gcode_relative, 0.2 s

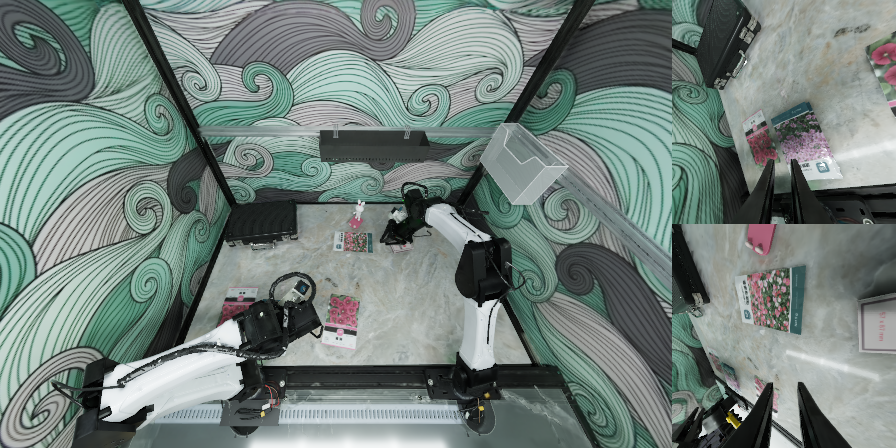R 434 -129 110, 6 53 -84, -5 -84 -54, 21. L 160 227 157, 58 23 -78, -40 -76 -51, 15. Camera -55 60 795, 64 0 -77, 0 -100 0

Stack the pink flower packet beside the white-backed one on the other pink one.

T1 G91 G1 X16.3 Y-14.4 Z-1.6 A-0.7 B-0.1 C0.1 S21.6
T2 G91 G1 X-6.0 Y-17.5 Z-8.9 A1.8 B2.0 C-5.4 S15.4
